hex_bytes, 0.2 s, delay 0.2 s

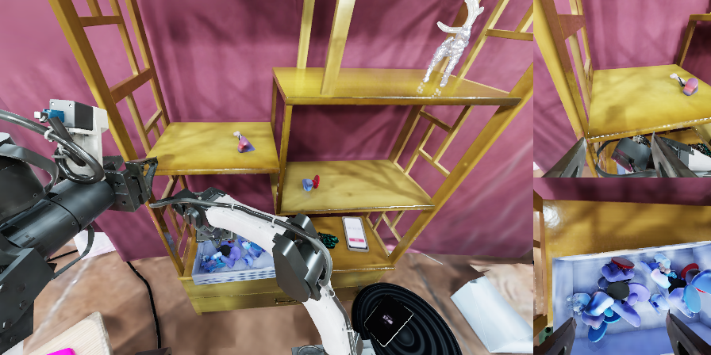R -133 582 416, 5 90 43, 99 -9 6, 79. L -219 209 292, 9 14 99, 100 0 -9, 57. Camera 724, 2 63 78, 100 -3 0

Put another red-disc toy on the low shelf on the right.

7EE8158177E87F47FC27C8008008008077FF7FB5E7
